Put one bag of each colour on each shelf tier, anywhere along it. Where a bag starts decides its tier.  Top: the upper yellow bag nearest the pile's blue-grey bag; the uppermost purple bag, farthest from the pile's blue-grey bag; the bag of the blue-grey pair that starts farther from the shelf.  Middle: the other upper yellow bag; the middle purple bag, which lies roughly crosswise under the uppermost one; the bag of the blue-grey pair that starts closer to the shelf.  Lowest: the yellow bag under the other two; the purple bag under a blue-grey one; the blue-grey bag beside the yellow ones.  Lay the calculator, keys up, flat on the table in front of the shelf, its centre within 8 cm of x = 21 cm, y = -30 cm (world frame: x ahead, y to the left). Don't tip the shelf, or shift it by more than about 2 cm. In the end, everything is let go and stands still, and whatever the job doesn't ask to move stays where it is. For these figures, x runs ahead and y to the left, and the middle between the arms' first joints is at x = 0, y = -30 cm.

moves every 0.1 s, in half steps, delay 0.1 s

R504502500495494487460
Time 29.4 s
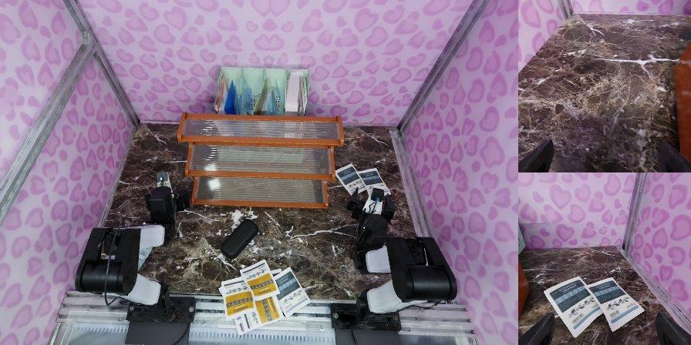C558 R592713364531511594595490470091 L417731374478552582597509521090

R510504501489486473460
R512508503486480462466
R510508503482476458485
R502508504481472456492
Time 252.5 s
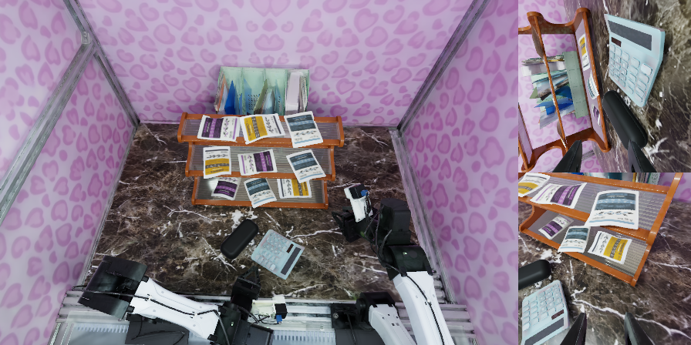C558 R556695338455558568587514547035 L495714299529546584483589457039

L504496500
hold
hold
hold
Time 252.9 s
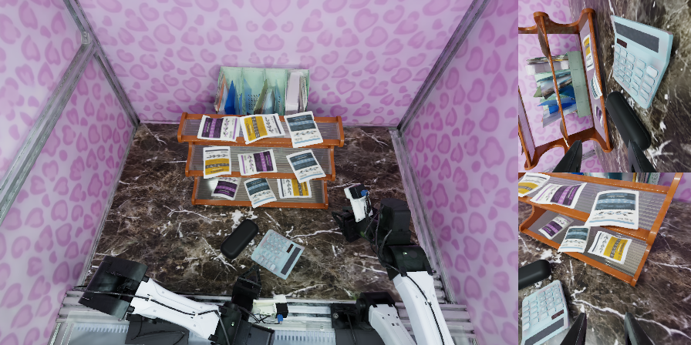C558 R556695338455558568587514547035 L496713299529544585485590458040

hold
hold
hold
hold
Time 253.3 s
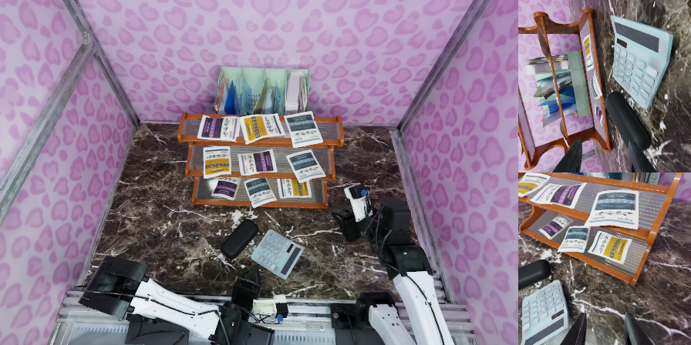C558 R556695338455558568587514547035 L496713299529544585485590458040

hold
hold
hold
hold
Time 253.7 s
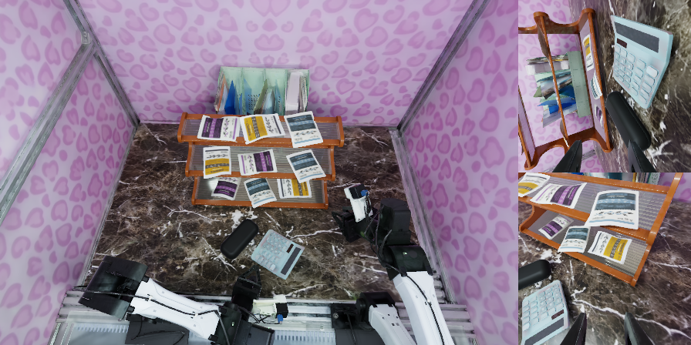C558 R556695338455558568587514547035 L496713299529544585485590458040

hold
hold
hold
hold
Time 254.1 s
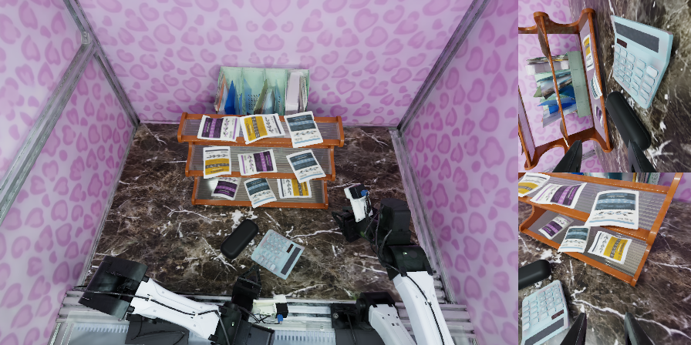C558 R556695338455558568587514547035 L496713299529544585485590458040

done
